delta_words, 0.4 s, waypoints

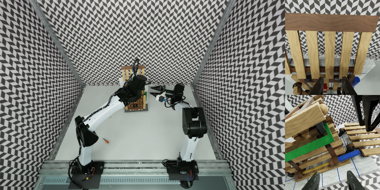R 60 625 552, -98 -5 21, 13 -92 37, 38. L -46 528 563, -5 33 94, 100 -3 6, 25. Camera 887, -1 77 63, 100 1 0

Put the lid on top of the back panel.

R right 0 tipaway 0 open 1 L left 8 up 19 near 13 tipaway 1 tipleft 1 close 1
